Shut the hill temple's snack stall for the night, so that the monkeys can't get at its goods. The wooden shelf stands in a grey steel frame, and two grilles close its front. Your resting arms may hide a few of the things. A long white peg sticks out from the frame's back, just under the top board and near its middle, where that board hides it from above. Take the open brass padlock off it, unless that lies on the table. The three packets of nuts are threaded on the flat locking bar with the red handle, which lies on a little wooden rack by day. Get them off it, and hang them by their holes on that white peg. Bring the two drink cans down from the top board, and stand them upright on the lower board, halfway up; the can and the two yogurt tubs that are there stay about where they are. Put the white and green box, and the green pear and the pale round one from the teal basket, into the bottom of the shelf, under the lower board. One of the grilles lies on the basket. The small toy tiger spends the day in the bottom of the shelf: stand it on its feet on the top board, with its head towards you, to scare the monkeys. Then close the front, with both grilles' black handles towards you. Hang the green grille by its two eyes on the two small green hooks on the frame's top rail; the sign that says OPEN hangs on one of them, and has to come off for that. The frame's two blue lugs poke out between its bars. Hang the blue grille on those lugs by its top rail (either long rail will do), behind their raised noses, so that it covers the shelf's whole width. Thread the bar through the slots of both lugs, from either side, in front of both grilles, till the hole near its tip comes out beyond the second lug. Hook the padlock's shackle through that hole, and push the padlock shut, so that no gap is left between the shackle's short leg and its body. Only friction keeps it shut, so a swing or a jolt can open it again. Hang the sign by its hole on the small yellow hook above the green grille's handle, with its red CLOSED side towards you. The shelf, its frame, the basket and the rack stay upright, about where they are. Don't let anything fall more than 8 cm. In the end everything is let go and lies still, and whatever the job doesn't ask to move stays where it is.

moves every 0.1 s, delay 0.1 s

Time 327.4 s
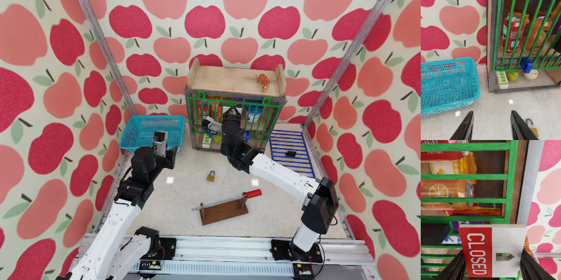C551 R523625384513503599499400503061 L463647356525532591596500474041

L498507499
L498507498
L498507498
L499507498
L498507499
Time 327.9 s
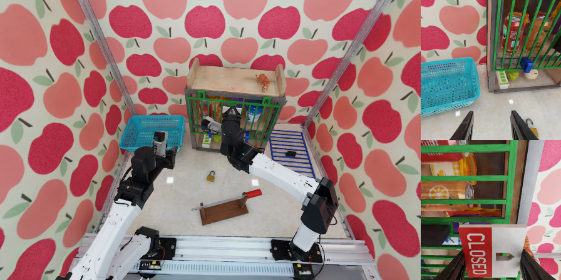C551 R523625384512503599500400504061 L463647356525532591596500474041

L498507499
L498507499
R500498502501499500490 L499507499
R500496505502499501490 L498507499
R500495506 L499507499
R500494507503499501490 L498507499
R500493507503499501490 L499507499
R500493506503499501490 L498507499
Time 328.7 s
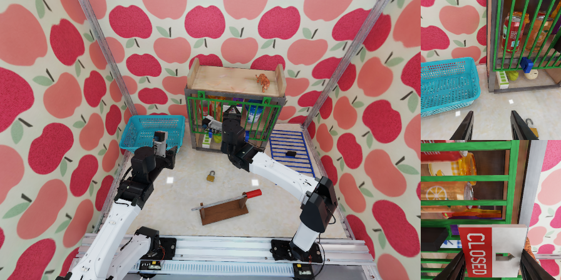C551 R524625386512503599500400503061 L463647356525532591596500474041

R500495507503500501490 L499507499
R500496507 L498507499
R499497505 L498507499
R499499504 L498507499
R499501502 L499507499
